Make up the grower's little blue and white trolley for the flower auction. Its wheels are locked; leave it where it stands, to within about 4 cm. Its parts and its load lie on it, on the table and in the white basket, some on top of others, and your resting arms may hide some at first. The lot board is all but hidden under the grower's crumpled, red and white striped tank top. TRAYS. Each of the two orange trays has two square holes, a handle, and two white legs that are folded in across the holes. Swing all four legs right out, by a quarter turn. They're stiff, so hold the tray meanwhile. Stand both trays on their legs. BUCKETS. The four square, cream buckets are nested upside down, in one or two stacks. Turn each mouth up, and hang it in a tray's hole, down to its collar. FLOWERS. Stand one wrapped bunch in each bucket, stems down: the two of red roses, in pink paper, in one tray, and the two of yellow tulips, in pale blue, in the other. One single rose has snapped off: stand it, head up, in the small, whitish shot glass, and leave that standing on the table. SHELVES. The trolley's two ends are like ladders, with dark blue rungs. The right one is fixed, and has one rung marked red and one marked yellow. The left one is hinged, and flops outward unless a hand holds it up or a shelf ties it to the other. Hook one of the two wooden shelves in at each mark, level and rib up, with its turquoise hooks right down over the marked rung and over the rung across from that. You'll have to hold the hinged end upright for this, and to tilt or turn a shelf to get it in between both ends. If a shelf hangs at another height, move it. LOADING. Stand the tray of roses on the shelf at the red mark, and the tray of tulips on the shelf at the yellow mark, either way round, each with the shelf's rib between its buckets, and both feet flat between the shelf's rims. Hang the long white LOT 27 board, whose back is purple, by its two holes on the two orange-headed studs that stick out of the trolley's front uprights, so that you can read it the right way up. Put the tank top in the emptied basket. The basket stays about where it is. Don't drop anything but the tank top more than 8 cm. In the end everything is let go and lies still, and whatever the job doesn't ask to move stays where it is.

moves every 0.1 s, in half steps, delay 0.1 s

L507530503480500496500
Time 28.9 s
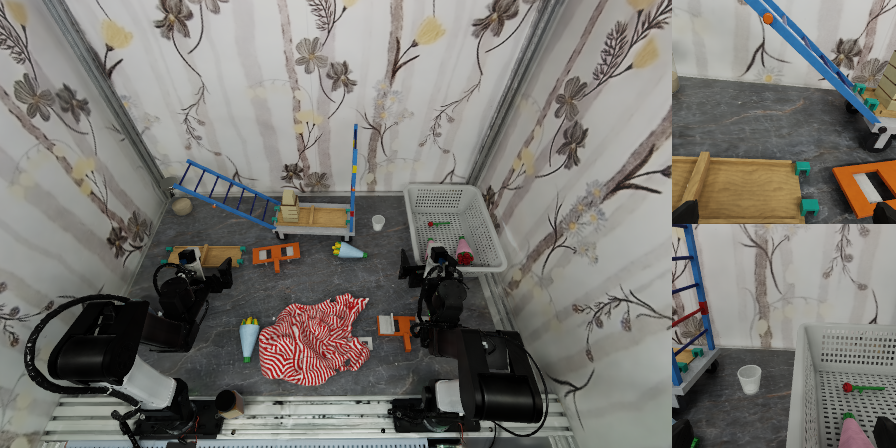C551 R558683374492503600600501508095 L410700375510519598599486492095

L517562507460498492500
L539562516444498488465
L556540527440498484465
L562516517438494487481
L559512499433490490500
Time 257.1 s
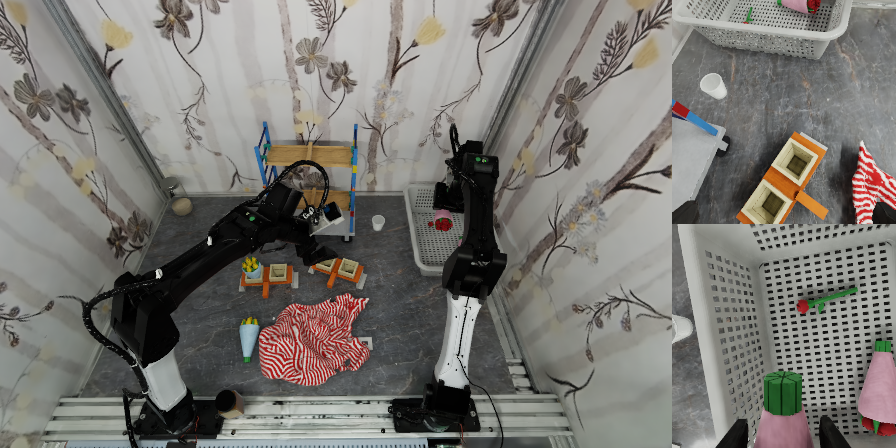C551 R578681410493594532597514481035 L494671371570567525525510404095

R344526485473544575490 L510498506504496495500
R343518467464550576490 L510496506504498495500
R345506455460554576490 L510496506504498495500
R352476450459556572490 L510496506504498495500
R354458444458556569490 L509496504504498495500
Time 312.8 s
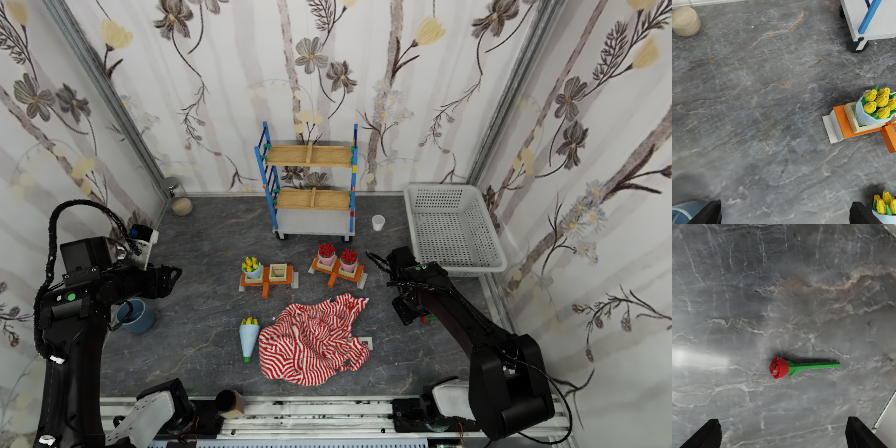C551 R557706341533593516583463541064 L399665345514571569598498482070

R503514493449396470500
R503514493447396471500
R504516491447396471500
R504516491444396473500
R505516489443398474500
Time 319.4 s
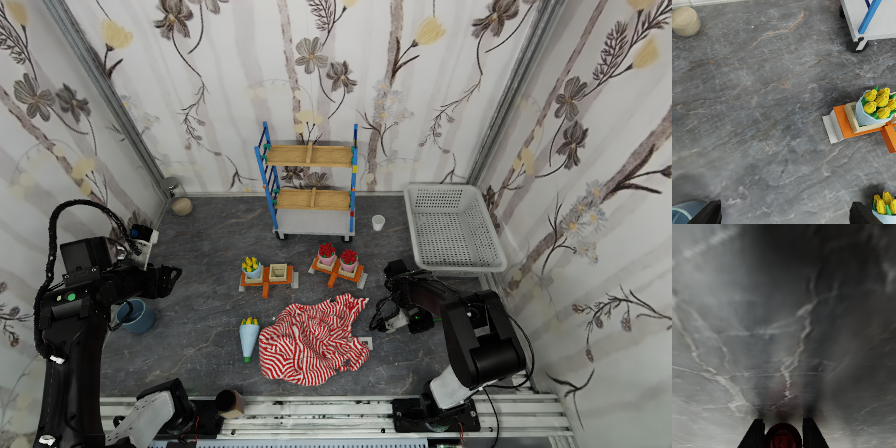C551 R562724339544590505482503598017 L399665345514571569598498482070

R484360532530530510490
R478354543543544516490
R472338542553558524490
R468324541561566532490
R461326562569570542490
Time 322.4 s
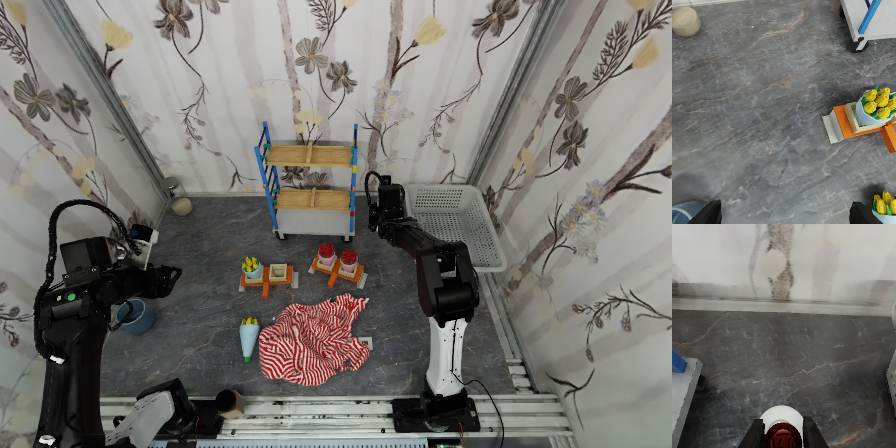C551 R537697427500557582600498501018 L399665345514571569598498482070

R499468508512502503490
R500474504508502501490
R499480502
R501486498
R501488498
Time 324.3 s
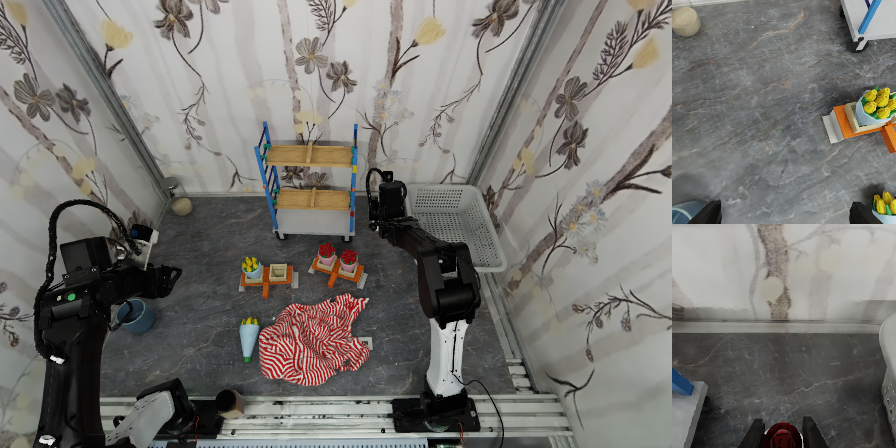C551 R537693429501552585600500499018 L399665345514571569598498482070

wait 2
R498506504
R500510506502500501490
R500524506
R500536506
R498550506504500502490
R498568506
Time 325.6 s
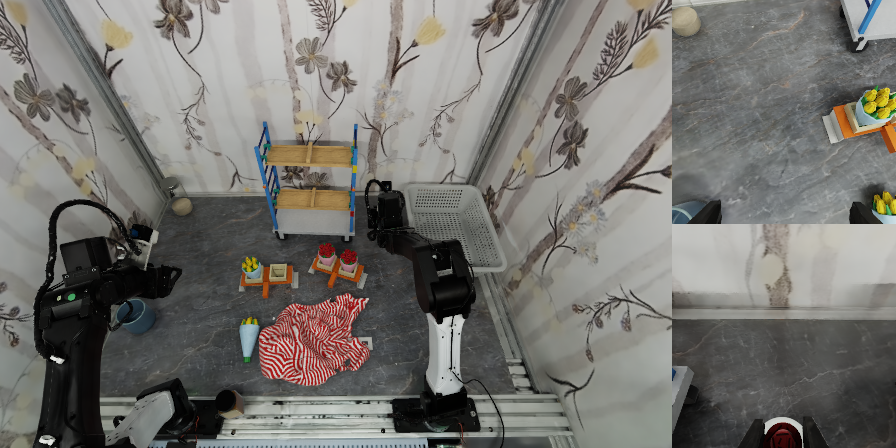C551 R537703429501551586600500499018 L399665345514571569598498482070

R499540502
R500538500
R500540500
R501542498
R501540498494500500490
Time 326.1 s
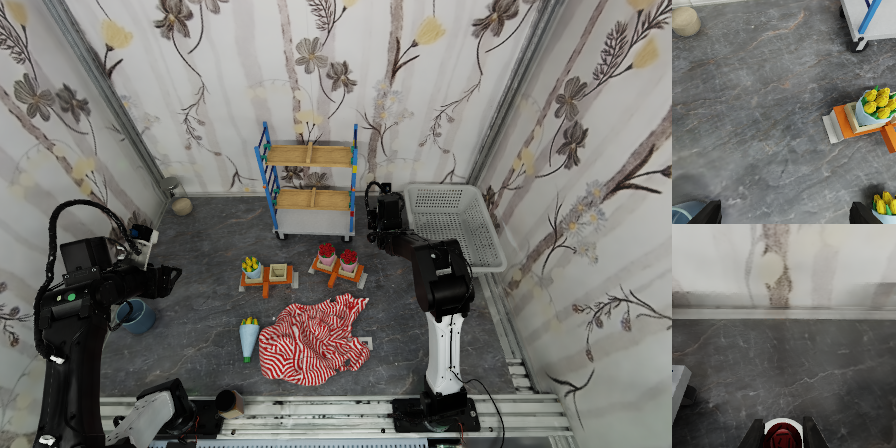C551 R537703429500550587600500499018 L399665345514571569598498482070

R501542498494500500490
R501542498494500500490
R501536498
R501524498
R502518496
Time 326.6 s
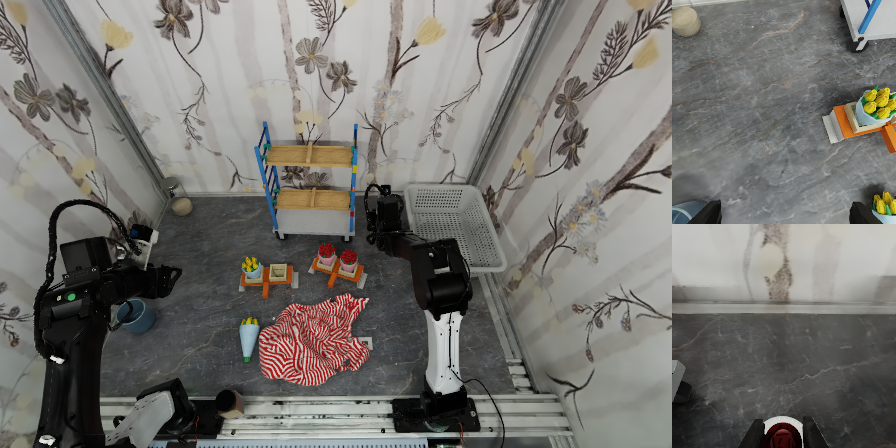C551 R537706430501551586600500499018 L399665345514571569598498482070

R500518496
R500518494
R500518494494500500490
R500518494494500500490
R500518494494500500490
R500516494494500500490
R500516494494500500490
R500516494494500500490
R500516494494500500490
R500516494494500500490
R500516494
R500516494
R500514494
R500514494
R502514494
R501514492494500498526
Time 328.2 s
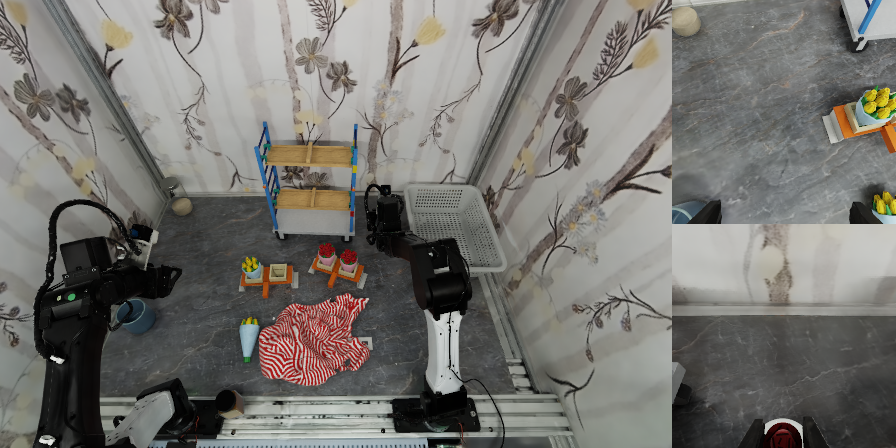C551 R537706430500550587600501499018 L399665345514571569598498482070

R502512490494500498526
R501496470496500498519
R500436470512500503500
R501420435509500499500
R502408412505500498500
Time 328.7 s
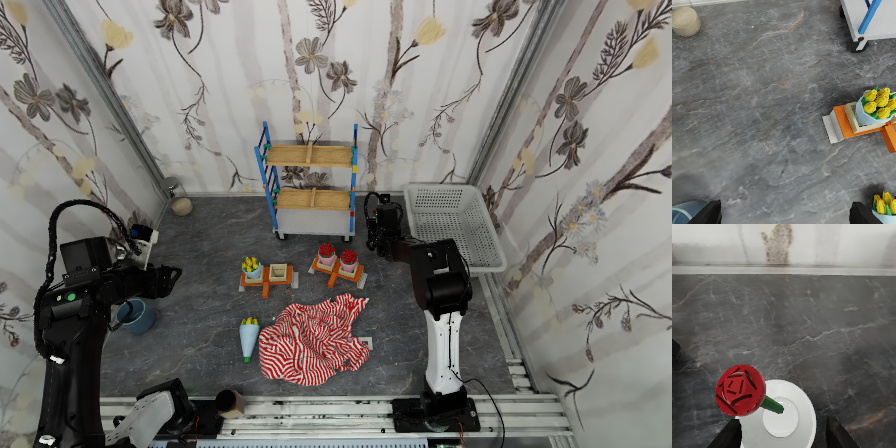C551 R538715422501559581600500499042 L399665345514571569598498482070

R488378408504492491533
R472336421507484488533
R454304429510472482518
R449306418503464477500
R456316402500458474500
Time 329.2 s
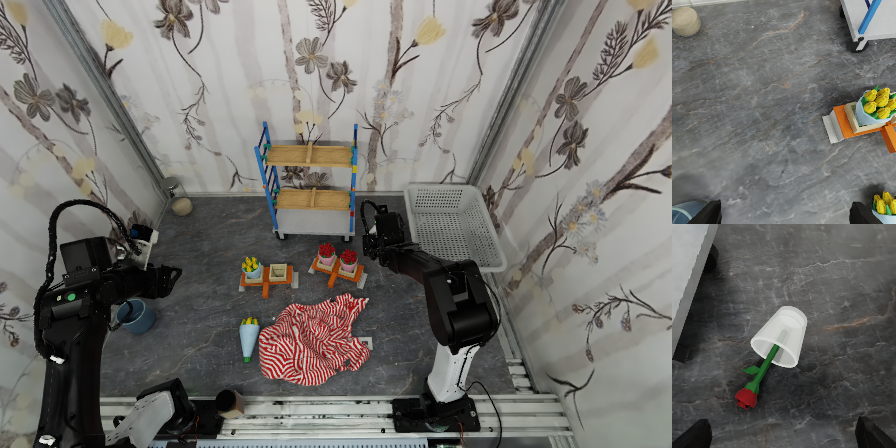C551 R534706399499573569599492509075 L399665345514571569598498482070

R462318393499454471500
R466324389503450473500
R464332388502446475500
R443374418499434471500
R420410447494426467500
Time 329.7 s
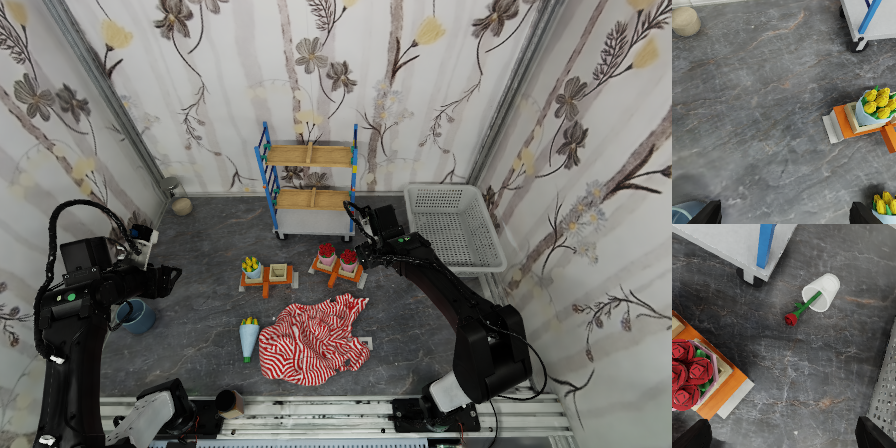C551 R527685376495582557589479539075 L399665345514571569598498482070

R401450468489416465500
R391476475483410463500
R394490469481408466500
R395486465483406469500
R399484456483404473500
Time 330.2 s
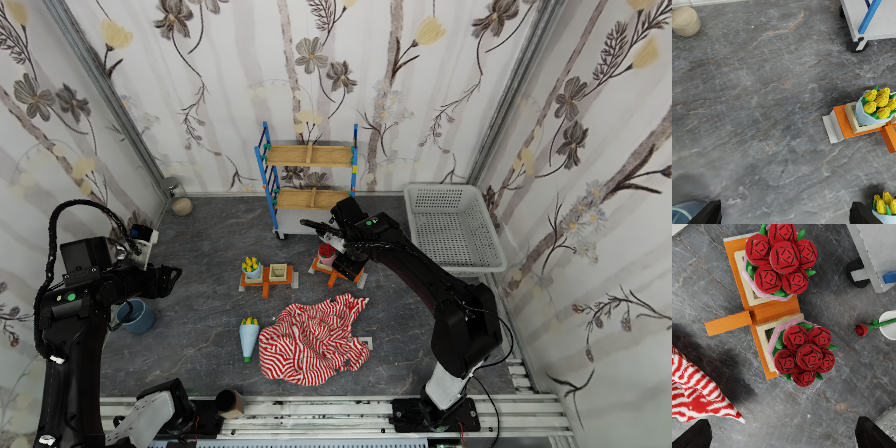C551 R508687368494595532551475582075 L399665345514571569598498482070

R400484450481402477500
R405490441480402481500
R409492436477404482500
R412498442480410490500
R413504449484414496500
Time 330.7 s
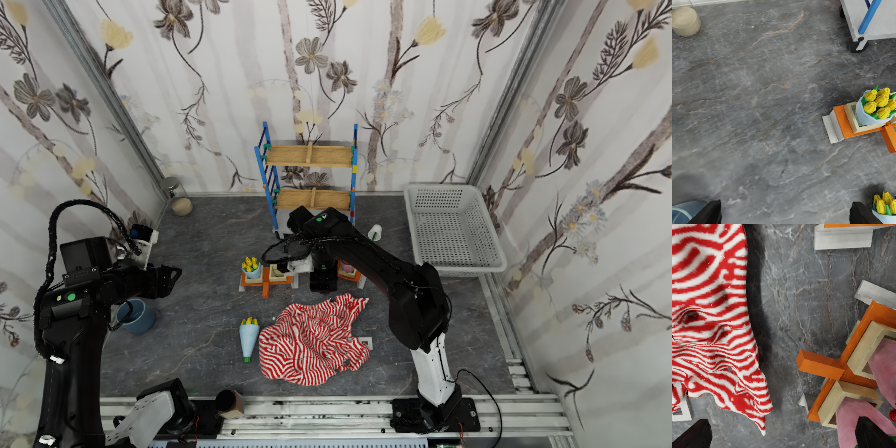C551 R489694357502600508494492599075 L399665345514571569598498482070

R435518469494438504500
R450526490502458510500
R471512503505478513500
R479500509507486514500
R477484514509490515500
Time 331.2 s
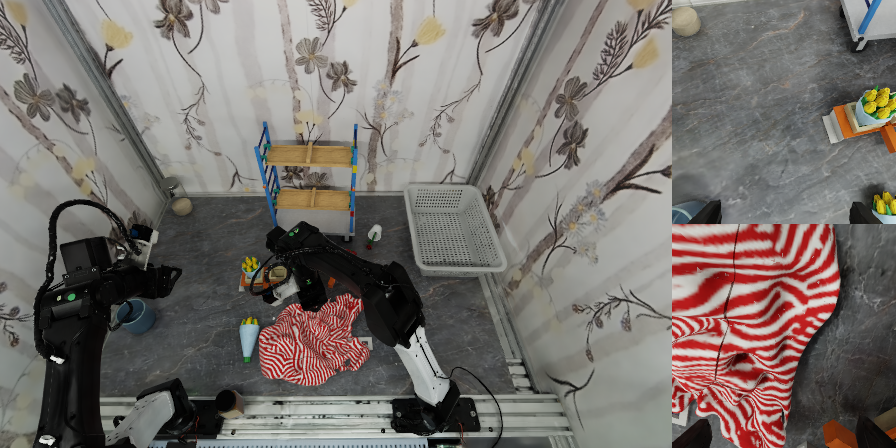C551 R482704349508600498465505593075 L399665345514571569598498482070

R477476514511492515500
R476470516511494515500
R476470516511494515500
R478470517511494515500
R478470517511494515500
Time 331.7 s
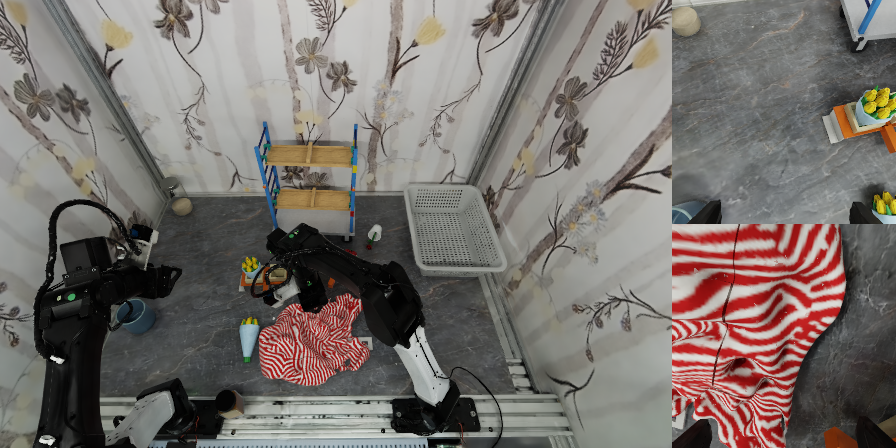C551 R482706349508600498464505593075 L399665345514571569598498482070

R479470515509496515500
R483470510508496512500
R486472507506498511500
R491472507507498509500
R494476504506500507500
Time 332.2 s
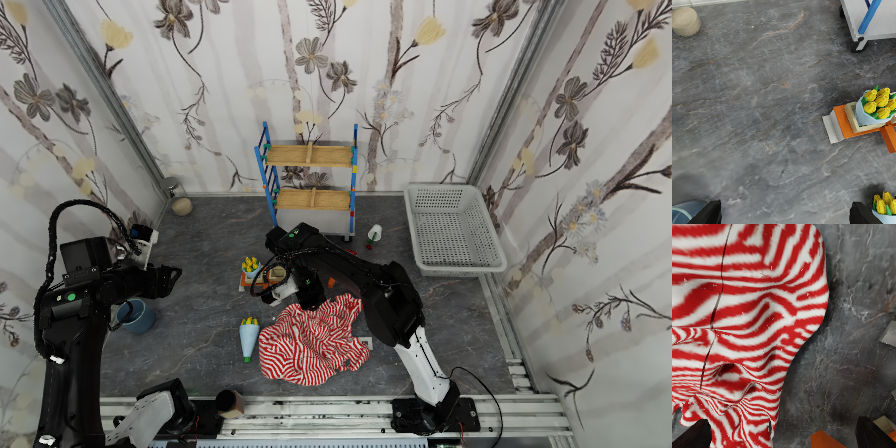C551 R479705350504600500461502592075 L399665345514571569598498482070

R497484503
R499494502
hold
R503504499
R503504499
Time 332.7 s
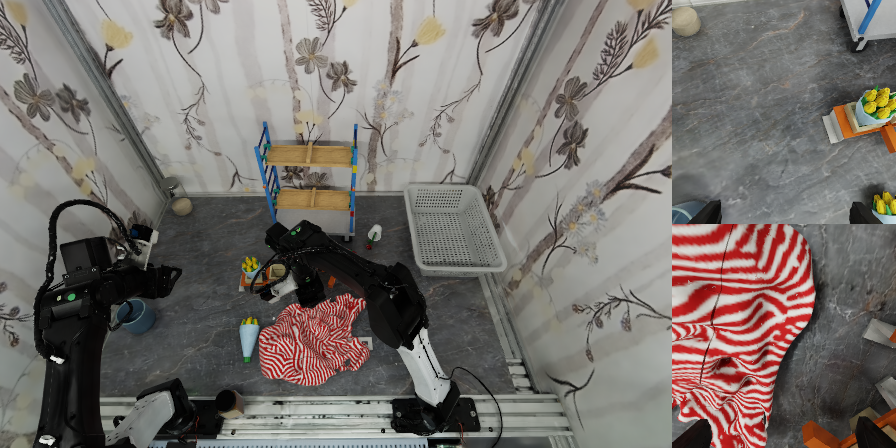C551 R479702351501600503461498592075 L399665345514571569598498482070

R503504499
R503504499
R503504499
R503504499
R503504499
R503504499
R503504499
R503504499
R503504499
R493522506501500503500
R486538512504500506500
R486566512504500506500
R486584512504500506500
R491580507503500503500
R491570507501500503500
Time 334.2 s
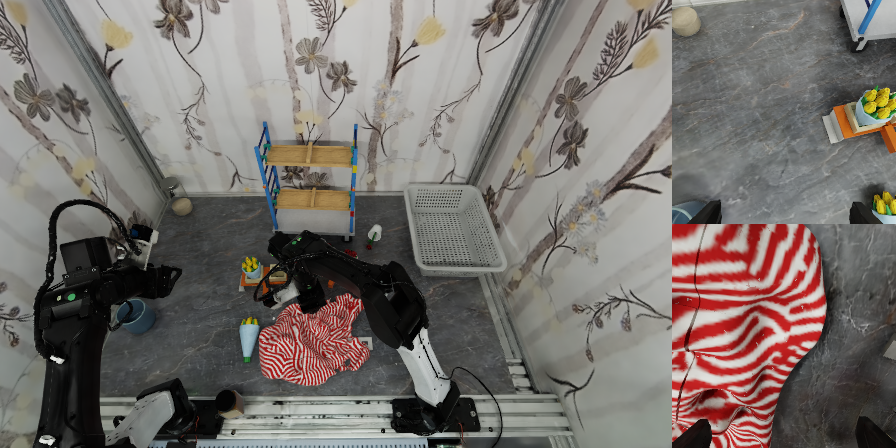C551 R479712351501600503461498592075 L399665345514571569598498482070

R491556505
R495554502498500499500
R501546498
R501538498495500496500
R503536497495500496500
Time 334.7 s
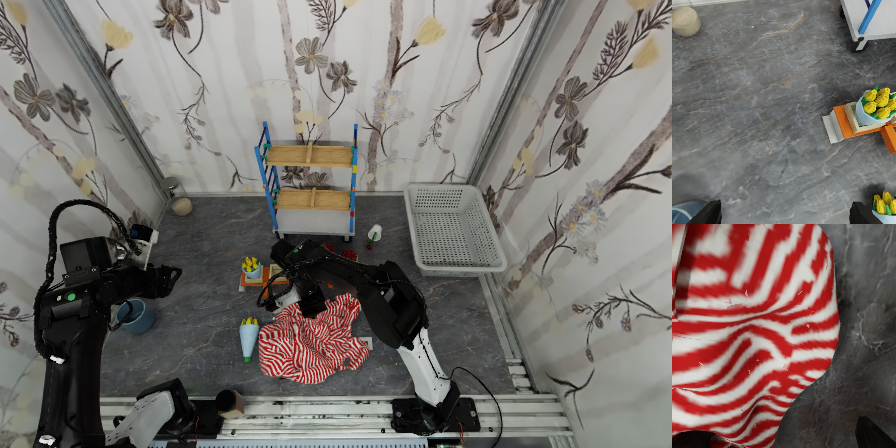C551 R479718351500600504461496592075 L399665345514571569598498482070

R502534496495500496500
R502534494495500496500
R502534494493500495500
R504534495494500493500
R504532495494500493500
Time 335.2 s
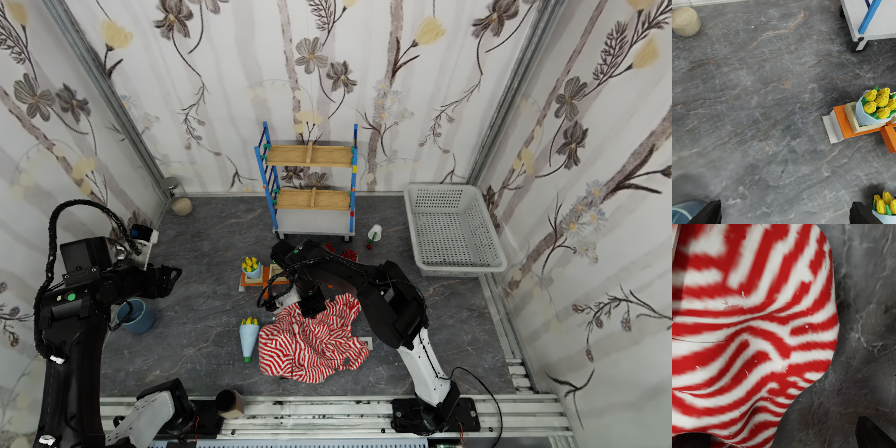C551 R478718351499600504461496592075 L399665345514571569598498482070

R504530495495500496500
R504526495495500496500
R504526495495500496500
R504524495495500496500
R504524495495500496500
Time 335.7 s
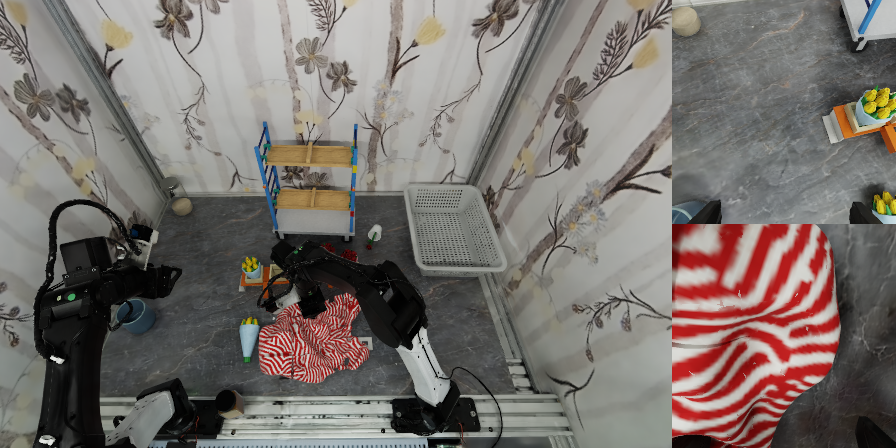C551 R478719351500600504461496592075 L399665345514571569598498482070

R504522495495500496500
R504520495495500496500
R504520495495500496500
R504518495495500496460
R504518495495500496460
